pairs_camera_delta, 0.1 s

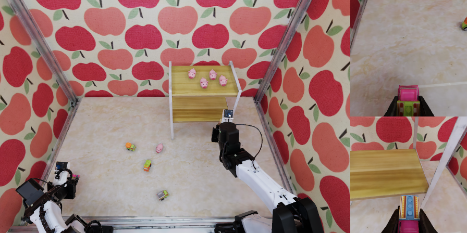R 209 39 845, 11 -47 88, 99 7 -8, 27. L -439 272 823, 3 -18 98, 100 6 -2, 28. Camera 890, 0 -63 -78

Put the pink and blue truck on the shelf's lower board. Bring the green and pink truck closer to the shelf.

R: position x=+4 y=-13 z=-5 rotation rx=+2.0 ry=+0.3 rz=+1.1 grip=-4 | L: position x=+46 y=+0 z=-8 rotation rx=+1.9 ry=+12.7 rz=+11.8 grip=-5
